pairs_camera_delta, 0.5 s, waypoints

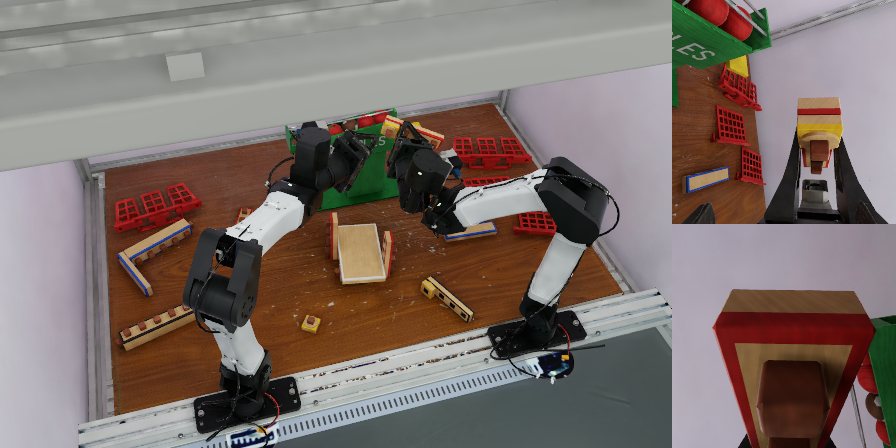R 143 -191 1343, -4 -80 60, -25 59 77, 31. L 60 -147 1305, 63 -41 66, 36 -60 -71, 70. Camera 1164, 1 -67 -74

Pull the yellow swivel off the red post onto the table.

R: position x=-9 y=+16 z=+3 rotation rx=+0.8 ry=-3.8 rz=+2.1 grip=-31 | L: position x=-2 y=-3 z=-6 rotation rx=+1.3 ry=-0.1 rz=-0.2 grip=+1
